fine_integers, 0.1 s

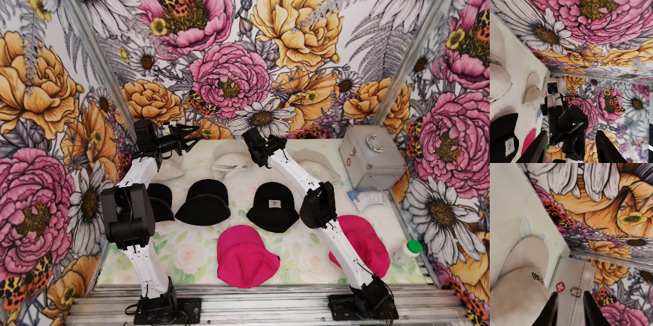R 570 -108 164, 69 -63 -35, 27 -22 93, 27. L 525 234 271, 55 -83 -11, 12 -5 99, 48. Camera -133 58 866, 65 0 -76, -2 -100 -1
57047,-10847,16436,17953,8162,5412,2679,52537,23449,27062,16036,5489,3873,4787

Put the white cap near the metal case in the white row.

57082,-10931,15686,17935,8126,5289,2772,52532,23448,27061,16048,5489,3870,4814
